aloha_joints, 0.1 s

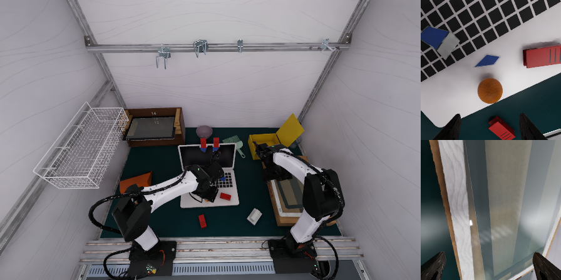R joints 16 100 73 -72 26 20, 285 -299 98, -1 -46 -89, -2 -89 46, 91. L joints -50 93 68 -57 -3 -25, 215 69 90, 14 -8 -99, -46 -89 1, 63. Camera -134 52 890, 66 0 -75, -1 -100 0
[-0.867, 1.623, 1.186, -0.988, -0.052, -0.434, 0.67, 0.271, 1.744, 1.279, -1.264, 0.457, 0.349, 0.97]

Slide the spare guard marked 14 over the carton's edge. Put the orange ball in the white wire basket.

[-0.865, 1.642, 1.137, -0.903, -0.047, -0.433, 0.68, 0.270, 1.758, 1.230, -1.167, 0.452, 0.347, 0.98]
